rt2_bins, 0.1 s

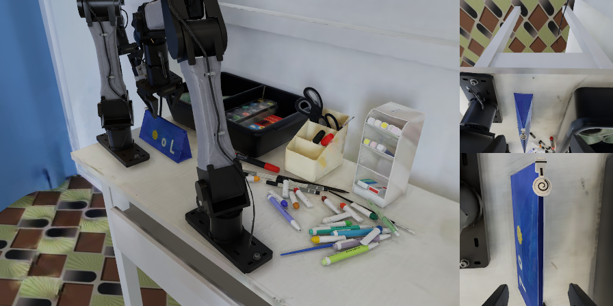R 103 167 117, 10 14 -98, 99 3 11, 54. L 119 391 149, 2 -32 -95, 99 10 -1, 58. Camera -363 -685 530, 55 67 -50, 77 -63 0

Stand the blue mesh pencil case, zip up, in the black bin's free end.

0 128 128 128 129 127 128 100 128 128 128 128 128 128 92
